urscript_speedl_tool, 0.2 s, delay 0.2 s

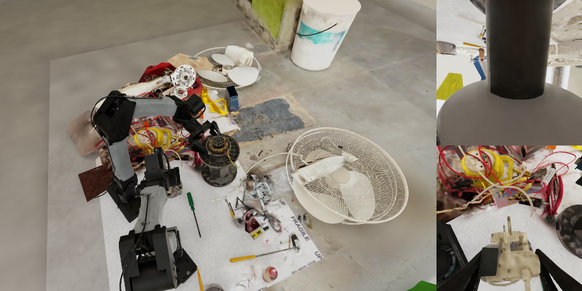R -213 793 453, -9 78 62, 99 -1 15, 79. L -17 706 535, 73 31 -60, 63 3 78, 91. Camera 893, 0 80 60, 100 0 0

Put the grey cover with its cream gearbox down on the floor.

speedl(in_tool([-0.018, -0.001, 0.017, 0.01, -0.01, 0.00]), a=5) # right
rq_move(153) # right
speedl(in_tool([0.000, 0.000, 0.000, 0.00, 0.00, 0.00]), a=5) # left
rq_move(38) # left
